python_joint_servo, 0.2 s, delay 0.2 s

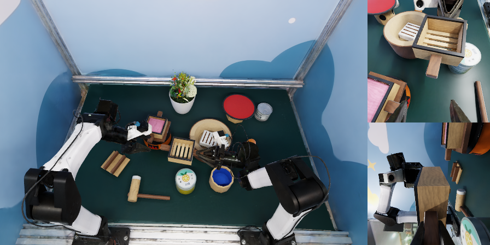R joints 19 102 26 74 -63 88, 280 -50 158, 15 99 0, 0 0 -100, 16. L joints -3 91 72 -58 53 76, 307 151 185, 8 -79 -61, -100 -8 -3, 51. Camera -80 7 901, 56 1 -83, 3 -100 1
right.servo_j([0.336, 1.775, 0.460, 1.286, -1.092, 1.538])
right.gripper.move(0.016)
left.servo_j([-0.059, 1.590, 1.251, -1.004, 0.919, 1.333])
left.gripper.move(0.051)

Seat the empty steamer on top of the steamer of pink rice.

right.gripper.move(0.000)
left.servo_j([-0.091, 1.752, 1.434, -1.259, 0.985, 1.587])
left.gripper.move(0.052)
